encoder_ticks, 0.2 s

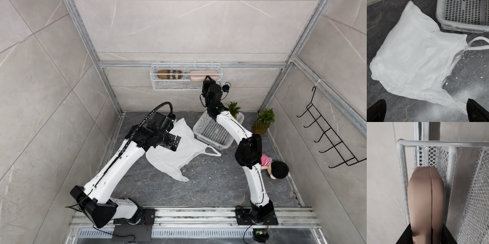R joints 25 135 129 15 24 85, 646 -78 386, 99 1 13, 13 -2 -99, 31. L joints -32 78 88 -65 -5 -6, 287 135 288, 51 -24 -83, -43 -90 0, 92. Camera -120 68 897, 65 0 -76, 0 -100 1
2338,3581,3513,2217,2326,3009,31,1680,2939,3046,1305,1995,1978,92

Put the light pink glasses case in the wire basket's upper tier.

2336,3587,3519,2218,2325,3012,0,1680,2939,3046,1305,1995,1978,93
